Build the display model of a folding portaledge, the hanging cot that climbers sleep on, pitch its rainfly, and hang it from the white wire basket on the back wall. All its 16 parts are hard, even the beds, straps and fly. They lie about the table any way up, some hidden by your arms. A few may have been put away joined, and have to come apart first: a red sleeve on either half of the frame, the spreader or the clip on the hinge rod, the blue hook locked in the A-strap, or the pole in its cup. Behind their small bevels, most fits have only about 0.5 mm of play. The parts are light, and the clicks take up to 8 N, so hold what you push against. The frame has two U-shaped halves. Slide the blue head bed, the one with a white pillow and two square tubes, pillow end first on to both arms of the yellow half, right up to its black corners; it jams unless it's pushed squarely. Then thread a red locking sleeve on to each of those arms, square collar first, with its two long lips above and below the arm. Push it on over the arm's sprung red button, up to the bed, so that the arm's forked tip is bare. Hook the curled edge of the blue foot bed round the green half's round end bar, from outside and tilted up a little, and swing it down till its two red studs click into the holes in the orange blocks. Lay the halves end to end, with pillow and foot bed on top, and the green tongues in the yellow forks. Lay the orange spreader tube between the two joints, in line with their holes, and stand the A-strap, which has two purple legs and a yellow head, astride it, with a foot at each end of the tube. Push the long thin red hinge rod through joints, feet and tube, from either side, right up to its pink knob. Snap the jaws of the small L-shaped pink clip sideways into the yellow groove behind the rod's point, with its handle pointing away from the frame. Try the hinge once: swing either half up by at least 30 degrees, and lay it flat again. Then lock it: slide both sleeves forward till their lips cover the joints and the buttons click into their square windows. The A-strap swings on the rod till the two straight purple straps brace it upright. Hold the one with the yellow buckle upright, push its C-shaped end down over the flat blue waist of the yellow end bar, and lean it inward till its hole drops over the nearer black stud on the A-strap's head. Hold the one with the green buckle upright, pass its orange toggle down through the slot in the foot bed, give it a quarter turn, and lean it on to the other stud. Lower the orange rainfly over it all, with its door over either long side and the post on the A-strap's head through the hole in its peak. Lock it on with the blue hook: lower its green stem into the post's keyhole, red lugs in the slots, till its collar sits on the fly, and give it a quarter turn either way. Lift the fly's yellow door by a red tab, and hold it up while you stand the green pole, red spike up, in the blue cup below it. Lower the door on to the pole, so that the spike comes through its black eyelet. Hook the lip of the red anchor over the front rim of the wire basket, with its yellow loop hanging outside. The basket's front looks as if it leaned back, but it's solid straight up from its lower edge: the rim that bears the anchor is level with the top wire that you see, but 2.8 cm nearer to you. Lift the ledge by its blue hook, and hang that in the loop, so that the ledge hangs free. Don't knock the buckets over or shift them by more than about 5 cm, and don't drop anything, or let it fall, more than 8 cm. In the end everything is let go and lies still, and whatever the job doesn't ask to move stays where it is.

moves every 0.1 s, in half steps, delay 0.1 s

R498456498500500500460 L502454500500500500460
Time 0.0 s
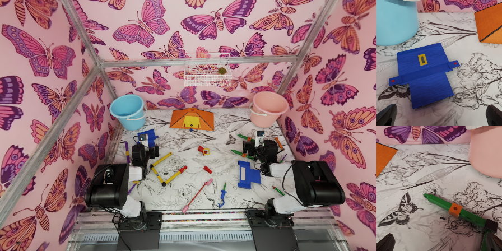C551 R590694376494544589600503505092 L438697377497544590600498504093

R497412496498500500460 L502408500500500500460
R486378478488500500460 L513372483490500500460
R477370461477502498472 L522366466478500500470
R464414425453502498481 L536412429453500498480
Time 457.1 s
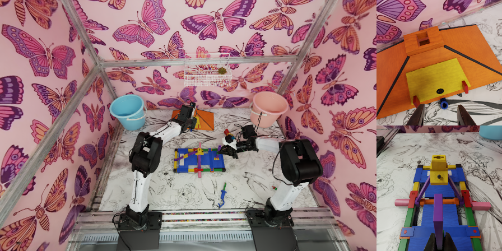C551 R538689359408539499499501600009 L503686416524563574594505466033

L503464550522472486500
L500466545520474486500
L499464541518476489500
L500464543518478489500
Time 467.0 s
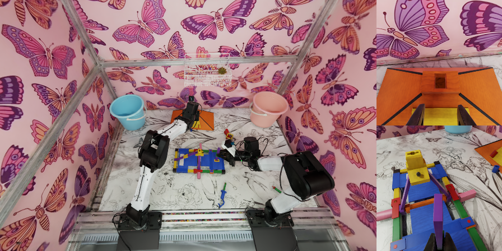C551 R538693357412538529534505594009 L505681430509549587600497491033

R504504513506510497493
R504504511508508497493
R504504509506506497493
R503504506
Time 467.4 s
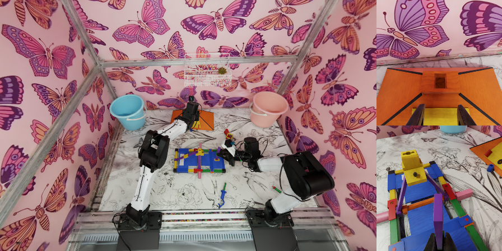C551 R538693358414538533537503593009 L505681430509549587600497491033

R500502502
R500504500
R500504498
R499504496
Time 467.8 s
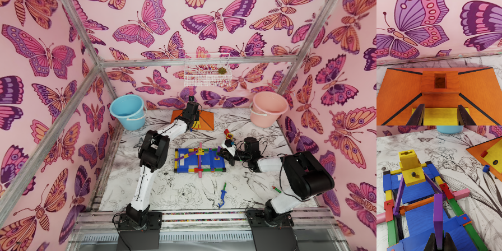C551 R539693359415538535539501592009 L505681430509549587600497491033

R499502496
R499504496
R500504498
hold
R499502496
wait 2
R502502498498514500493
R502504500498528500493
R503500504500542500493
R503494508498550500493
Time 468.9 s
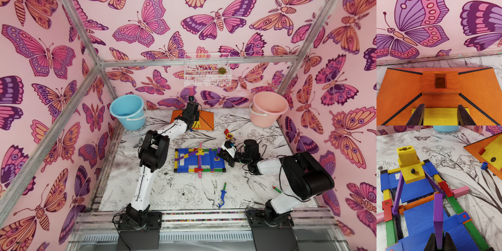C551 R538694358417539540544500590008 L505681430509549587600497491033

R506494511496556503493
R511494514497560505493
R515494518497562505493
R517494517497564505493
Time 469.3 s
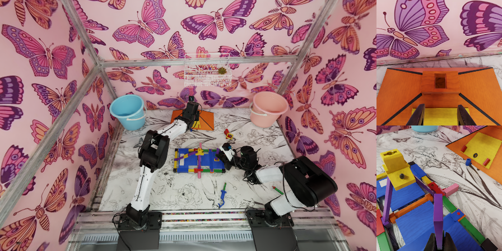C551 R537694357428539558563499578009 L505681430509549587600497491033

R519494517497564505493
R523494516499566504493
R525496516499566504493
R527496515499566504493
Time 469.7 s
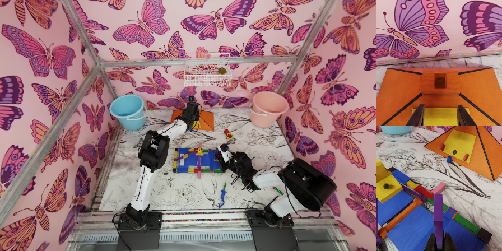C551 R536694357445539574580499560009 L505681430509549587600497491033

R529496515499566504493
R527496517499566504493
R526496518499566504493
R527496517500568502493
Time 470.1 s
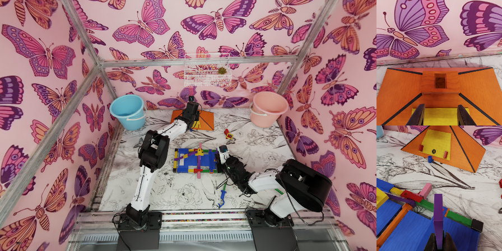C551 R536694356465539585593500538009 L505681430509549587600497491033

R527496513500566500493
R526496512502564498493
R520498509503548483493
R511498506505534469493
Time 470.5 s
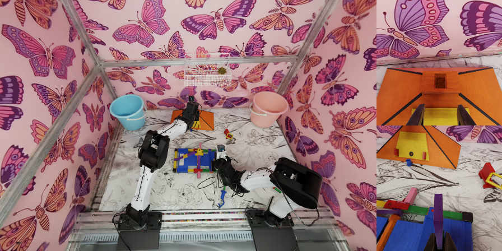C551 R536694357489540591599500513009 L505681430509549587600497491033

R505500505504522457493
R501500504503516449493
R498504502502512445493
R496506501502510441493
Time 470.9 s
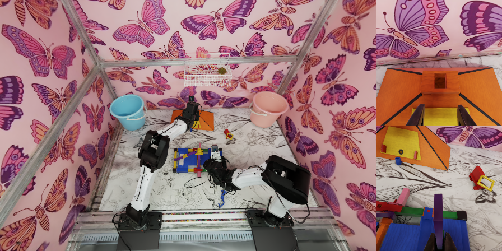C551 R533694358502539592598483504009 L505681430509549587600497491033

R498508500502508441493
R502508500500508445493
R506508499499506451493
R508510499500506453493
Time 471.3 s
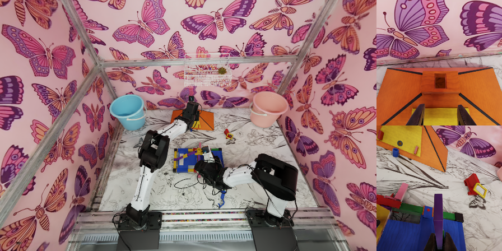C551 R528695358512536593592461503009 L505681430509549587600497491033

R508510499500506453493
R508512499500508453493
R512510498499508462493
R518506499501506471493
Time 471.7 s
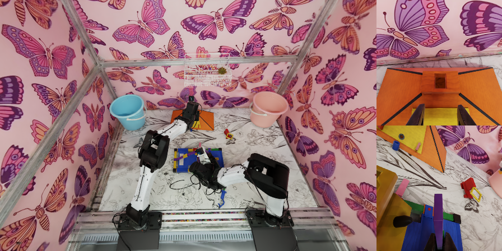C551 R526696358518533593585447503009 L505681430509549587600497491033

R520504498500506480493
R520504498499506482493
R520502498501506486493
R518502499501506486493
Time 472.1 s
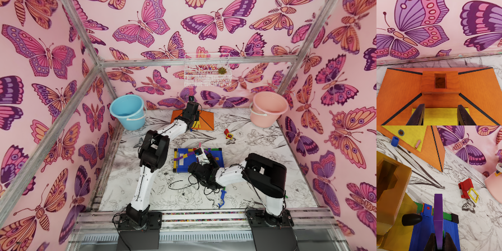C551 R526697358520533592582442503009 L505681430509549587600497491033

R514502500500504490493
R510500500501504492493
R506498501
R500498500
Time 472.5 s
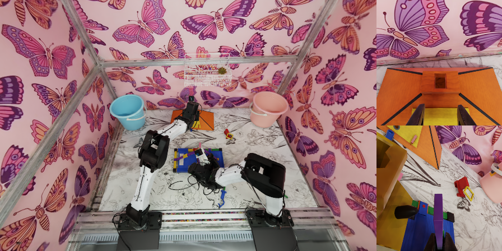C551 R528697357523532592579438502009 L505681430509549587600497491033

hold
hold
hold
hold
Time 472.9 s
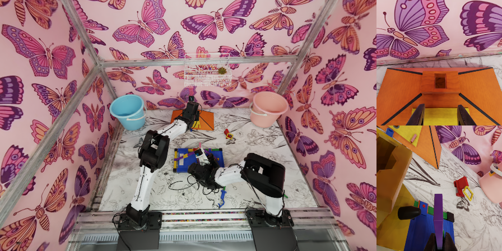C551 R528697357524532592578438501009 L505681430509549587600497491033

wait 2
R496498501
R492498499
R490500500501502496493
R490500500501500494493
R489500498
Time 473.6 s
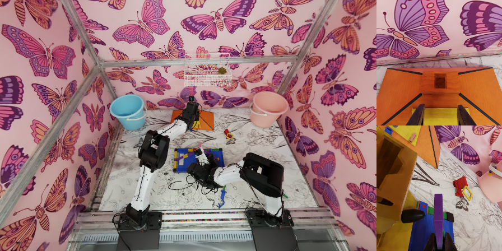C551 R527698358525531592577436500009 L505681430509549587600497491033

R491498497
R491498497
R493498497
R493498497
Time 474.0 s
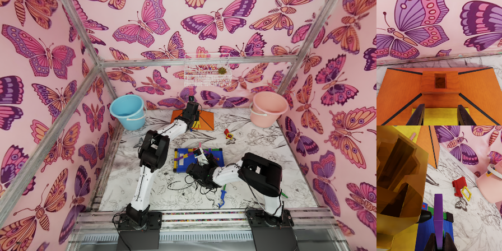C551 R527698358526530592576435500009 L505681430509549587600497491033

R494498499
R494498499
R496498499
R496498501
R496498501
R496498501
hold
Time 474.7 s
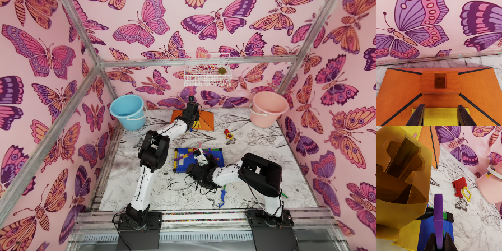C551 R527698357526530592575434500009 L505681430509549587600497491033

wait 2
R496498501501502504493
R494498499
R494500499
R498504498499502496493
